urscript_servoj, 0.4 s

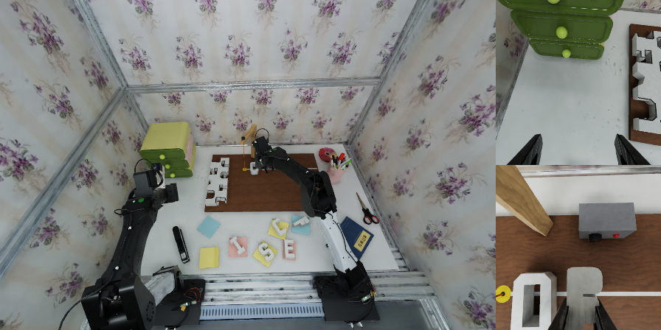R joints 29 144 126 -41 17 26, 553 -53 67, 58 -1 -81, -2 -100 0, 19. L joints 11 65 51 -32 2 2, 323 361 186, 70 10 -71, 14 -99 0, 67. Camera -124 35 866, 64 0 -77, -2 -100 -2
servoj([0.5004, 2.5056, 2.2040, -0.7240, 0.2925, 0.4485]) # right
rq_move(204) # right
servoj([0.1906, 1.1275, 0.8883, -0.5499, 0.0265, 0.0373]) # left
rq_move(76) # left

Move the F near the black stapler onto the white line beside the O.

servoj([0.4958, 2.5343, 2.1557, -0.6644, 0.2756, 0.4313]) # right
rq_move(211) # right
rq_move(74) # left
